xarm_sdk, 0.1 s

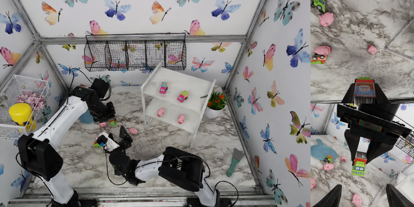R 284 117 188, 97 24 -2, 22 -81 54, 68. L 358 152 197, 21 -22 -95, 30 -92 27, 25. Camera -122 -61 893, 63 -1 -77, -1 -100 0
right.set_servo_cartesian([284.2, 117.3, 188.4, 92.1, -57.4, 102.3])
right.set_gripper_position(658)
left.set_servo_cartesian([358.0, 151.8, 197.1, 164.0, -7.4, 20.0])
left.set_gripper_position(245)

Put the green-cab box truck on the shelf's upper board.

right.set_servo_cartesian([282.4, 122.7, 189.6, 90.7, -58.7, 104.4])
right.set_gripper_position(666)
left.set_servo_cartesian([358.8, 148.7, 200.2, 163.3, -7.9, 20.2])
left.set_gripper_position(208)
